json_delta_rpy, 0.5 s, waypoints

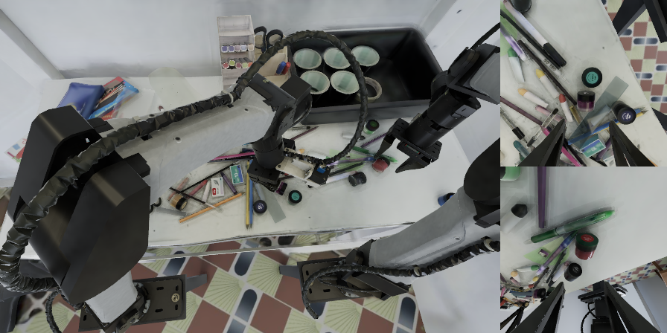R 241 -370 73, -18 20 -96, -71 -70 -1, 55. L 226 -97 70, -18 -24 -95, -85 53 2, 57. Camera 47 -2 564, 39 -7 -92, -10 -99 3

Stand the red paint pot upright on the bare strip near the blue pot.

{"right": {"position": {"x": 10.0, "y": -2.1, "z": -1.2}, "rotation": {"roll": -1.2, "pitch": -0.8, "yaw": -4.8}, "grip": 0.60}, "left": {"position": {"x": -3.5, "y": -6.3, "z": -4.4}, "rotation": {"roll": -2.1, "pitch": 0.8, "yaw": -2.8}}}
